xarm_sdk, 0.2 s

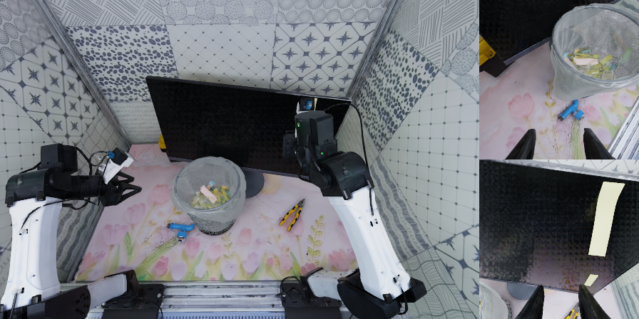R 334 -236 458, 89 -5 -45, -3 -100 5, 34. L 247 255 344, 48 -55 -69, -75 -67 1, 45. Camera -103 -76 888, 63 1 -77, 0 -100 -2
right.set_servo_cartesian([333.5, -235.9, 457.6, 173.2, -62.9, 4.4])
right.set_gripper_position(325)
left.set_servo_cartesian([247.5, 255.2, 344.2, 179.2, -46.5, -47.7])
left.set_gripper_position(437)

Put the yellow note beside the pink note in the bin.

right.set_servo_cartesian([342.8, -251.2, 481.1, 176.8, -68.6, -1.1])
right.set_gripper_position(329)
left.set_servo_cartesian([247.5, 255.1, 344.5, 179.1, -46.4, -47.6])
left.set_gripper_position(436)
